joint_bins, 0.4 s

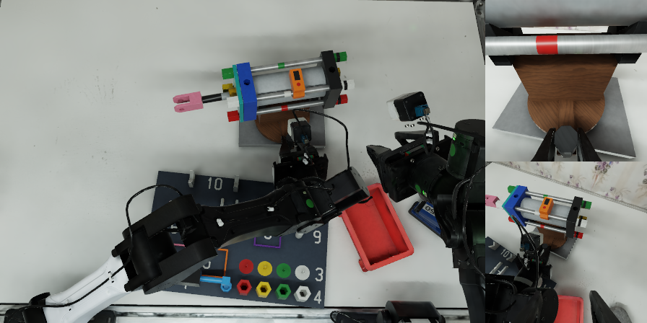R joints 1 55 62 -51 -19 -17, 269 -247 271, 69 34 -64, 44 -90 0, 44. L joints -65 143 106 -23 -63 -57, 362 -122 57, 91 17 -38, 18 -98 0, 18. Camera -23 -23 990, 34 0 -94, 1 -100 1

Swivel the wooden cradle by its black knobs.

128 128 128 128 128 128 127 128 128 127 131 127 128 113
